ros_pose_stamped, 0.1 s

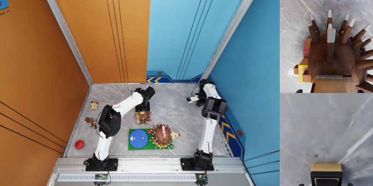R 471 -473 29, -1 -17 -99, 100 -1 -1, 46. L 347 41 118, 18 1 -98, 6 -100 0, 60. Camera -124 56 884, 65 0 -76, 0 -100 -1
right_pose: {position: {x: 0.4707, y: -0.4731, z: 0.0293}, orientation: {x: 0.707, y: 0.702, z: -0.063, w: 0.057}}
right_gripper: {position: 0.0459}
left_pose: {position: {x: 0.3465, y: 0.0408, z: 0.1177}, orientation: {x: -0.996, y: -0.030, z: -0.090, w: 0.000}}
left_gripper: {position: 0.0601}

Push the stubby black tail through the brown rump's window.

right_pose: {position: {x: 0.4706, y: -0.4731, z: 0.0326}, orientation: {x: 0.707, y: 0.702, z: -0.062, w: 0.060}}
right_gripper: {position: 0.0415}
left_gripper: {position: 0.0562}
